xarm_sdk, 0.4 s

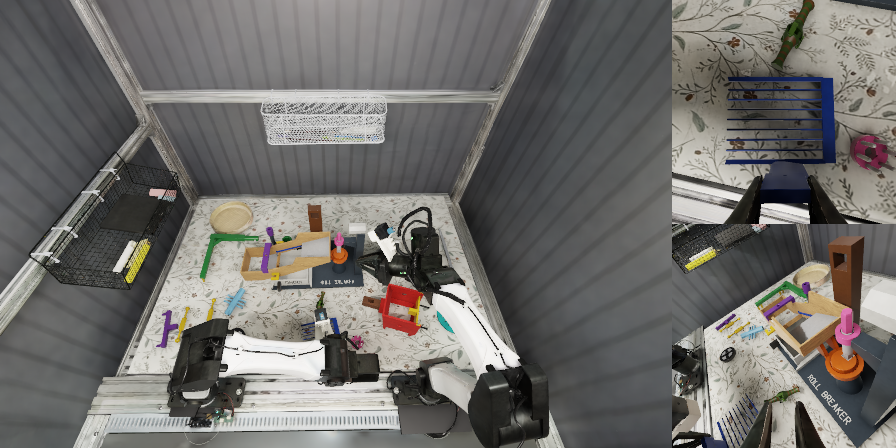R 277 -125 235, 35 87 -35, 81 -47 -35, 16. L 92 -23 82, 48 11 -87, 20 -98 -2, 30. Camera -119 -55 894, 63 0 -78, -1 -100 -1
right.set_servo_cartesian([276.6, -125.2, 235.2, -134.9, -60.1, 18.9])
right.set_gripper_position(148)
left.set_servo_cartesian([92.5, -23.5, 82.4, -178.9, -29.3, 11.1])
left.set_gripper_position(277)

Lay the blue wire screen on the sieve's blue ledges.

right.set_servo_cartesian([276.6, -125.1, 235.2, -134.8, -60.1, 18.9])
right.set_gripper_position(142)
left.set_servo_cartesian([119.1, -5.8, 161.3, -183.2, -28.7, 11.0])
left.set_gripper_position(0)
